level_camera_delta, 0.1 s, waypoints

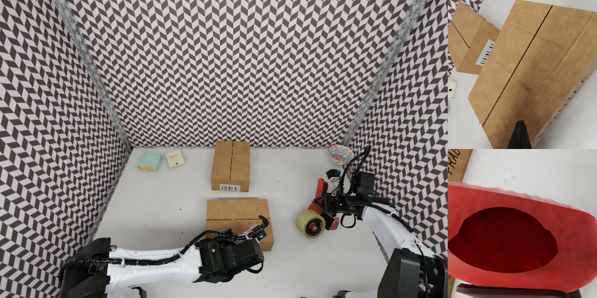R 353 729 430, -28 78 56, 96 23 15, 34. L 23 716 293, 18 67 72, 51 56 -65, 0. Camera 856, -1 72 70, 100 1 0

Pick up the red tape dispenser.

R490440500532502513466 L500500501500499500501
